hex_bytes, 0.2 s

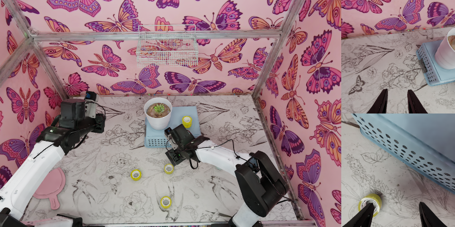R 23 819 437, -25 89 39, 80 -4 59, 68. L -286 634 500, 13 60 79, 99 0 -16, 30. Camera 892, 0 77 63, 100 0 0

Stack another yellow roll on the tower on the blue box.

76670086585E80678D428800800800800800800AB7
